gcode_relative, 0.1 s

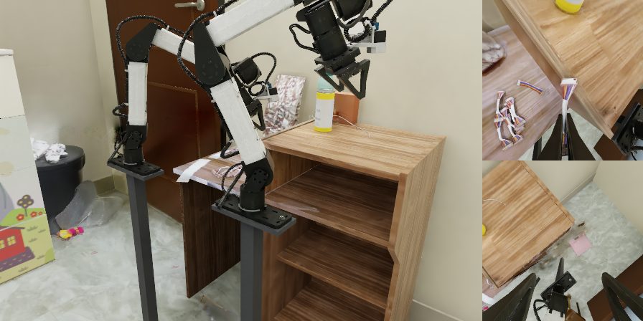R 135 -416 394, 37 -31 -88, -64 -77 0, 94. L 301 -56 211, 28 -52 -81, -59 -75 28, 6. Camera -644 -741 523, 73 59 -35, 63 -77 0

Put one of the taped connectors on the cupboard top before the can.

T2 G91 G1 X-4.6 Y-12.3 Z5.1 A-0.7 B0.4 C1.3 S0.0
